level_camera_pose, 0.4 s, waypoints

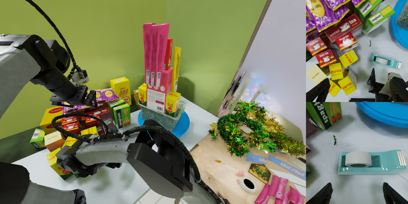R -162 480 302, 21 67 71, 96 0 -29, 80. L -274 260 359, 2 90 44, 100 -1 -2, 93. Camera 569, 1 56 83, 100 -2 0
R460620326521567571596500471080 L432565340502590544600499498093

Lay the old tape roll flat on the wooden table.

R462627334522568570596499471079
